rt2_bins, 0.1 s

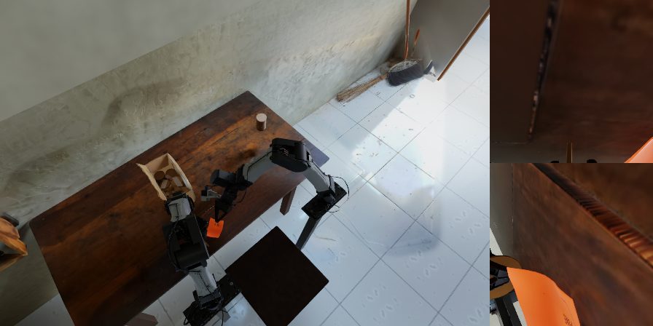R 237 106 12, -25 77 -59, 21 -55 -81, 0. L 202 207 27, -35 -8 -94, 23 -97 0, 18. Camera -175 300 1147, 41 -35 -84, -65 -76 0

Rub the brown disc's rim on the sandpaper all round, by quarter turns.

0 128 128 128 129 128 128 255 128 128 128 128 128 128 207
